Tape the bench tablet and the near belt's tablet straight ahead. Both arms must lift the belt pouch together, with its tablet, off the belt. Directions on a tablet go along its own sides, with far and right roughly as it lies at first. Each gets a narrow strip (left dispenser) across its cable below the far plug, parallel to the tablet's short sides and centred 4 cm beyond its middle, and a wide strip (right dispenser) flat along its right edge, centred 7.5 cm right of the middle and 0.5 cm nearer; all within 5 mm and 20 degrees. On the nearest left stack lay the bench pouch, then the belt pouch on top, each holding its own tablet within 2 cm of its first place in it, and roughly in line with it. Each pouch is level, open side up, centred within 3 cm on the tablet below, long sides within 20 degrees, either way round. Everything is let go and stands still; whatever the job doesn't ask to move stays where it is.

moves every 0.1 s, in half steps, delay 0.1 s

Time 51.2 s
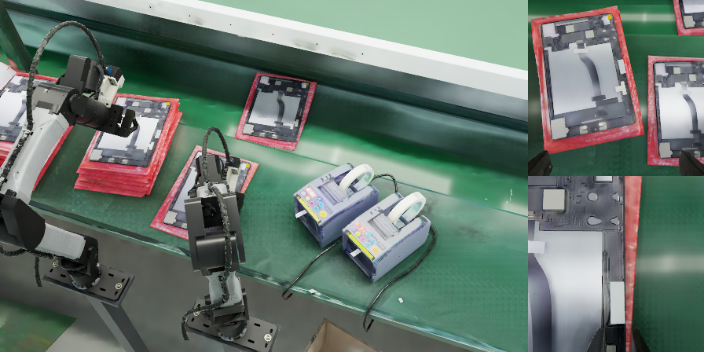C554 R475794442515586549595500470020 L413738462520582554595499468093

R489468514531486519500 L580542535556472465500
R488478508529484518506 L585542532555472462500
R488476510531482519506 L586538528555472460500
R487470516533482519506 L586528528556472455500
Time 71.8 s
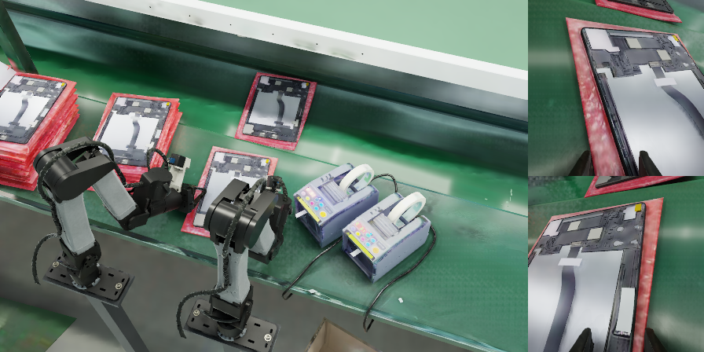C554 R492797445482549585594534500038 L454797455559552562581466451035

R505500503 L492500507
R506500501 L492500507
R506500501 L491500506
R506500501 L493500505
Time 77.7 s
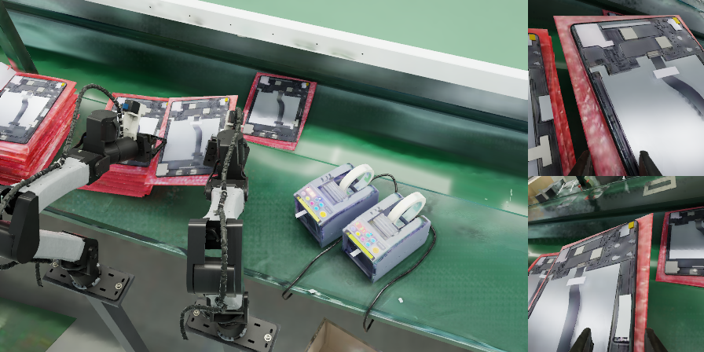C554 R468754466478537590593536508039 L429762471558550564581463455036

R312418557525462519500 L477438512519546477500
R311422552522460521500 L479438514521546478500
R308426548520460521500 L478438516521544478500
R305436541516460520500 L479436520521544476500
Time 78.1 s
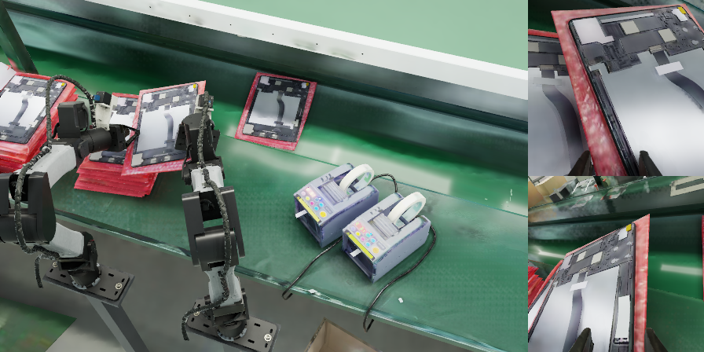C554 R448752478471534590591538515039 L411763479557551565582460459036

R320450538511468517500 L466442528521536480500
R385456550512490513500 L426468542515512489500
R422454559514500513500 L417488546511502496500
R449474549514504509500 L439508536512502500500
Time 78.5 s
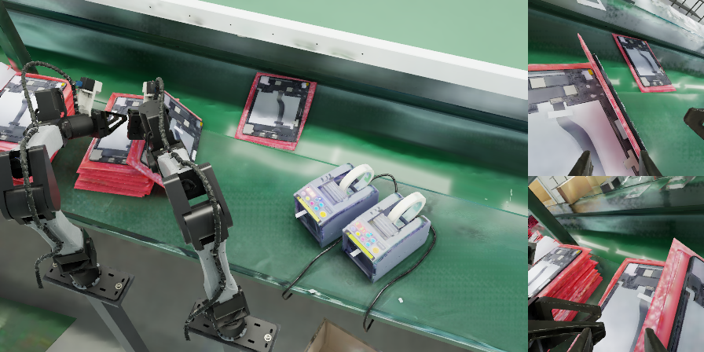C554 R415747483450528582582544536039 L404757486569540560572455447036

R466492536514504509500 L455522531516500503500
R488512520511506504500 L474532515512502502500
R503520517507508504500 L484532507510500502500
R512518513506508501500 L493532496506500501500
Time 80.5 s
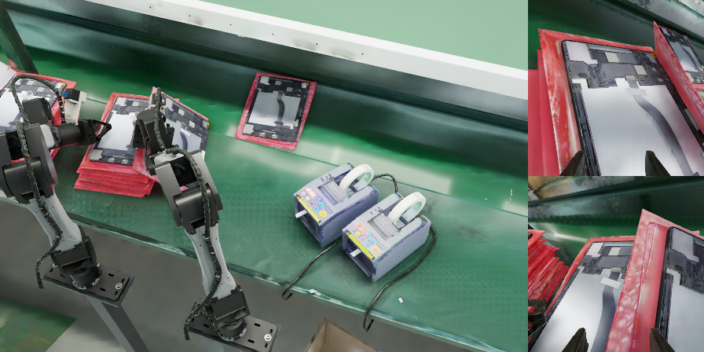C554 R419768488463542583589541519050 L388773492558549565581457460049

R552450505504508491506 L463442509507496508506
R549428508508508493500 L470440506509498508500
R545412511511508496500 L475440503509498506500
R536416516515508497500 L484454499509498506500
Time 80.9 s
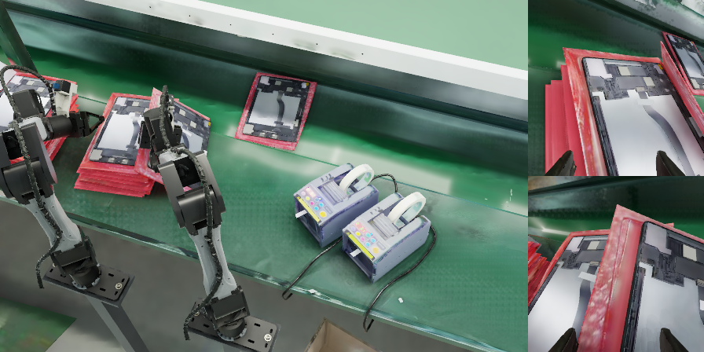C554 R424768488467547582591539515060 L383767494555550567583460462060

R526430512515506499500 L488462498509498506500
R520474500505504495500 L495482497505500503500
R518508492497504493500 L499496496504498503500
R518506493497504493500 L498494498
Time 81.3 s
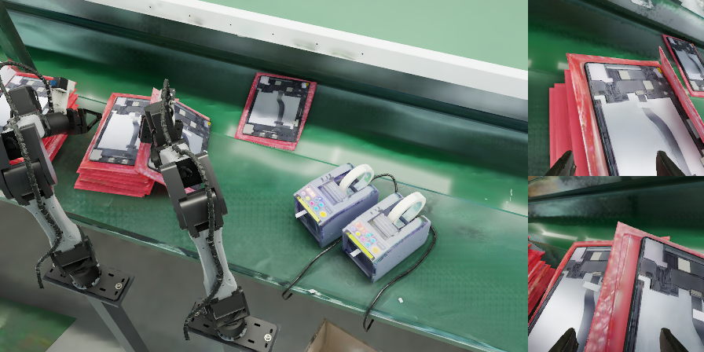C554 R425765489467546583591539515060 L382765494554550568584460462060

R517502495499504496500 L496494497
R521498498501504496500 L496496497
R521496498501504496500 L497496495
R520496500503504496500 L497496495
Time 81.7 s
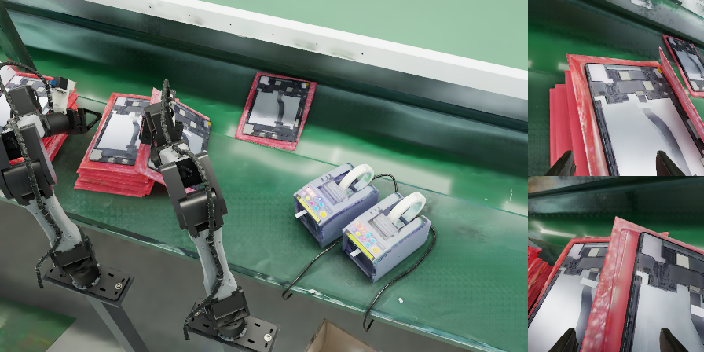C554 R425766488468548582591538514060 L382765495554550568584461462060

R518496500503504496500 L497496495
R518494500503504496500 L497496495
R518494500503504496500 L497496495
R518494500503504496500 L497496495
R518494500503504496500 L497496495
R518494500503504496500 L497496495
R520494500503504496500 L497496495
R516492499 L496492497
R514486503505504497500 L498490500
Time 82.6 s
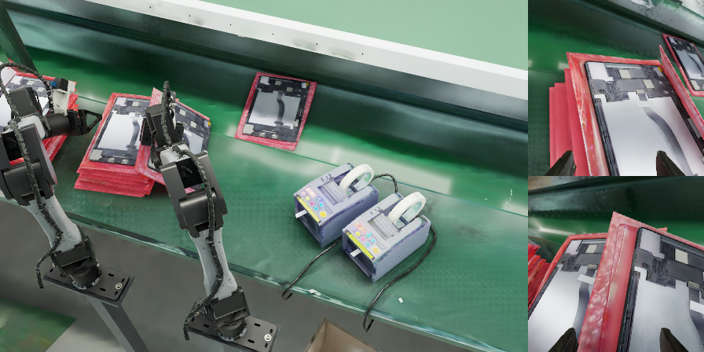C554 R426767487468549581592538513060 L382766494554550568584461462060

R512484502505504497500 L498494500
R512484502505504497500
R512484502
R512484502
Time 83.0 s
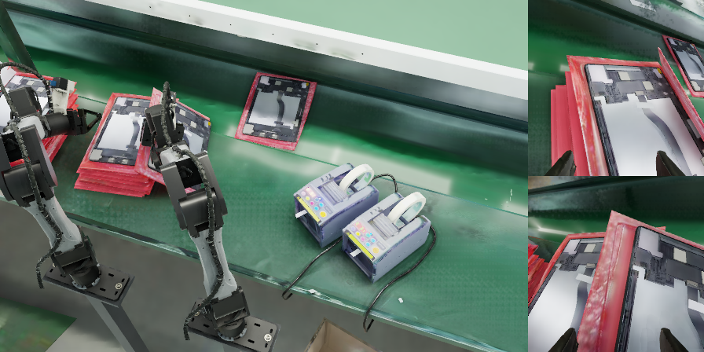C554 R426767487468549581592538513060 L382765494554549569584462462060

R534462493503502495500 L506490501496498501500
R557440481500502492500 L512484502494496501500
R591454464496510489506 L522478503491496496500
R610478452490514488506 L532472505489496494500
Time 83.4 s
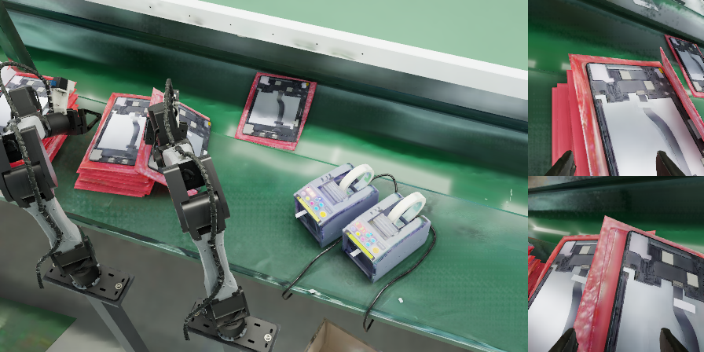C554 R431763486471549582593535511061 L383765494552550569585462463060

R617524437483516484509 L537474508482494486495
R620554433475516483506 L543478511475494481495
R623560430473516482509 L548486516468492475489
R623550432477516483506 L551494519461492469492
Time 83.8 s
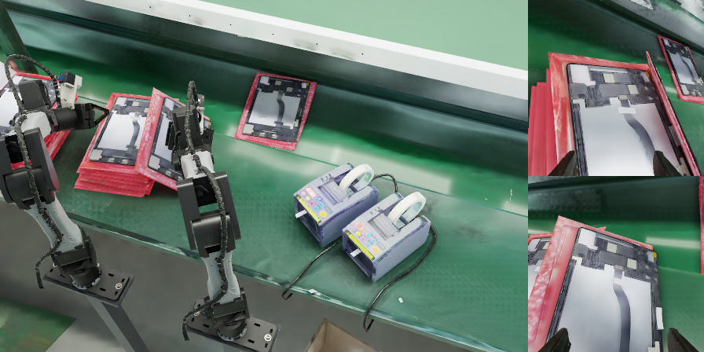C554 R450764477483557580596529500072 L389761495555552565583454467054

R620540433479516483508 L553504521456492466488
R616538432479514483506 L552516523451494463492
R616540434479514483509 L554518524450494465488
R616544432477514485506 L556514524452494463491
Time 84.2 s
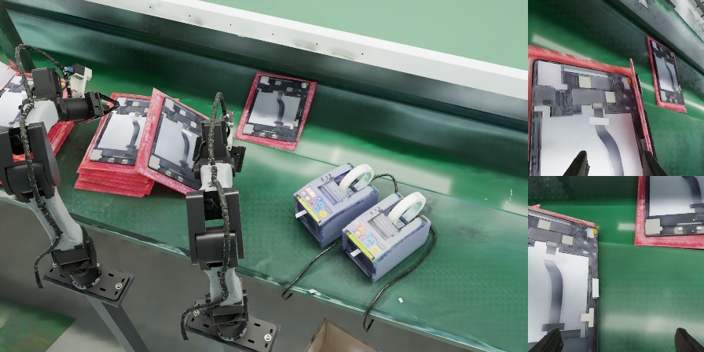C554 R471771467497566575597520486083 L398760498561555558576438479039

R612548435478516489508 L556510524460496467489
R606550441478518495506 L554510526467498471494
R566536459486510499500 L548514524478498479495
R527520479492502500500 L545518522487500485500
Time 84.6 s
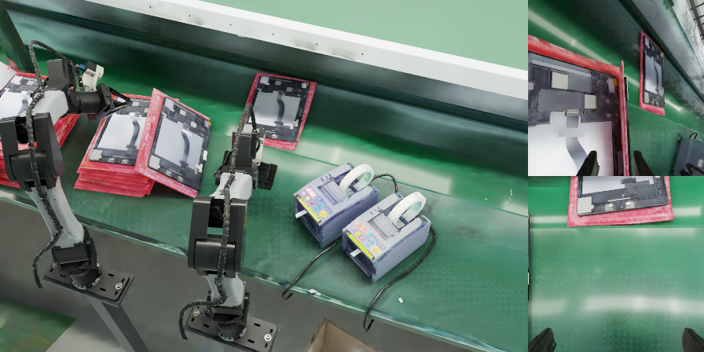C554 R491778458511573567595512472092 L406762502567555550567426492026

R495506493 L545526511492502490500
R490502498500494502500 L544536503493504492500
R490502498 L531538498493504494500
R490502498 L516534499493502496500
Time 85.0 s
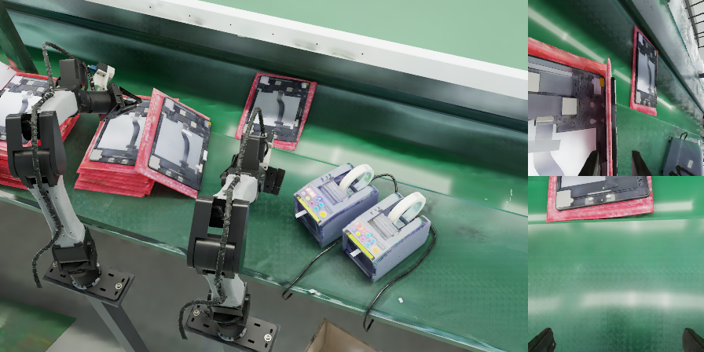C554 R494779456513575565595510470092 L413763503570554547564423493025

R490500498 L505522505494500499500
R490500500 L503520505
R492500498 L502522502494500499500
R492500498 L501522504494500499500
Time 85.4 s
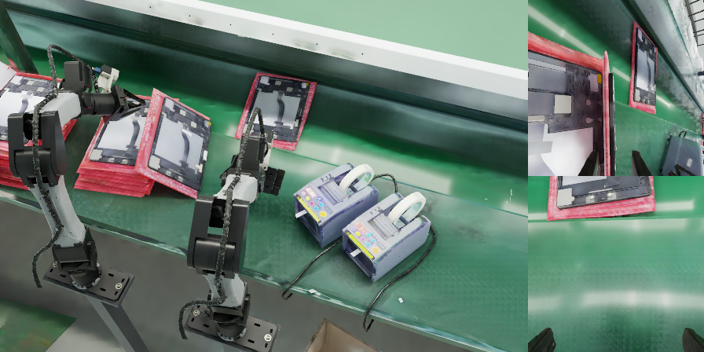C554 R494779456512575565595511470092 L415764502571553547563423493025

R492500498 L502522502494500499500
R492498500 L502522502494500499500
R494498501 L502522502494500499500
R494498501 L502522502492500498500
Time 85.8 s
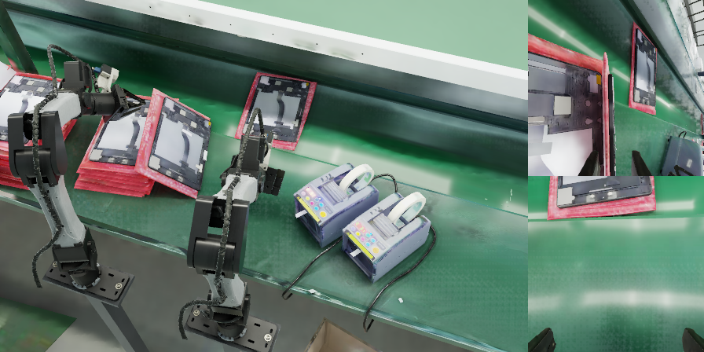C554 R494780456512575565595511470092 L415764503570553547563423493025

R494498501 L502524500492500498500
R494498501 L502524500492500498500
R494498501 L502524500494500499500
R494498501 L502524500494500499500
R496498499 L502522500494500499500
R496498499 L502520502494502499500
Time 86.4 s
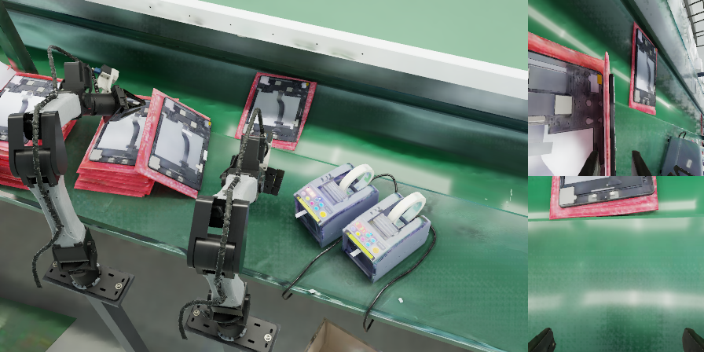C554 R494780456511575565595511471092 L415765502570553547563423493025

L502520502494502499500
L502520502494502501500
L502520502494502501500
L502520502494502501500
L502520502494502499500
L502520502494502499500
L502516502
L502508502
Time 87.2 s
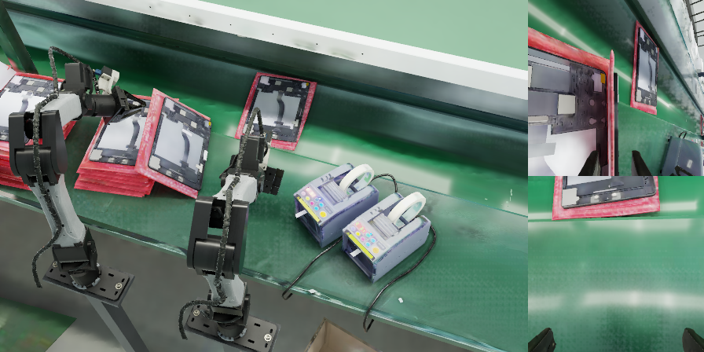C554 R493779456510575566595512472092 L415766503571554546563422494025

L502508500
L502506500
L502504502
L502504502
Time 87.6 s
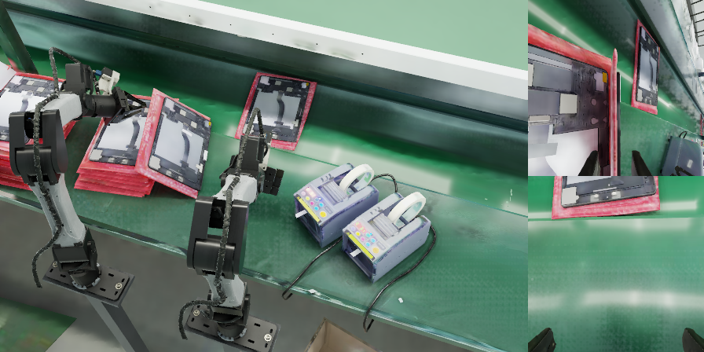C554 R493779456510575565595512472092 L415767502571554546563422495025

L502502502
hold
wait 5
L502496500
hold
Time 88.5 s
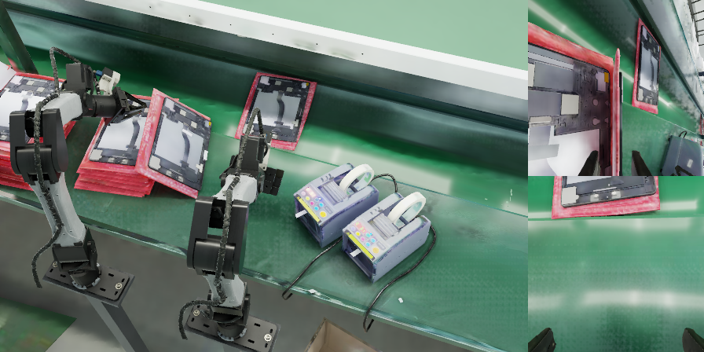C554 R493779456510575565595512472092 L415767503571554545563422495025

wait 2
L510506500
L519514498
L523522499
L527530497
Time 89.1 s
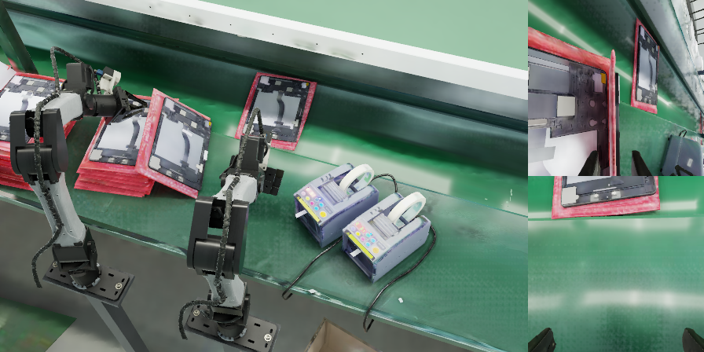C554 R493779456510575565595512472092 L416767503571554545563422493025

L525536497496496501500
L523538499496494501500
L512530500498492502500
L502524500498492502500
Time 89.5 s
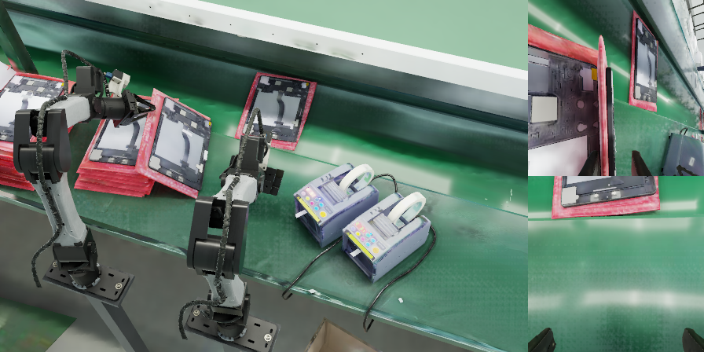C554 R493779456510575565595512472092 L421770502573553543562422492025

L495518503498492502494
L493514503498492502494
L494516501496492501489
L494514499496494501490
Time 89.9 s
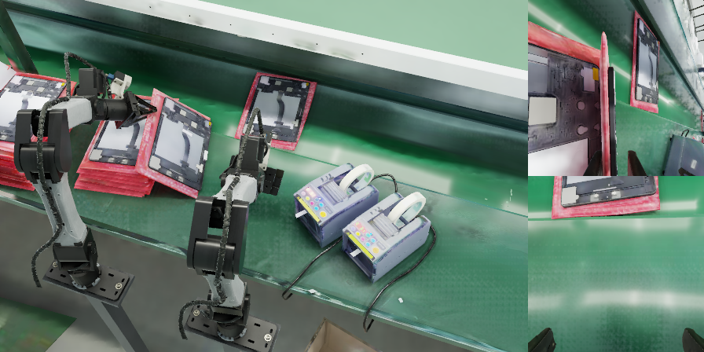C554 R493779456510575565595512472092 L421771502572553544562422492018

L496512499498494502492
L496512499498494502494
L496512499498496500495
L496510497
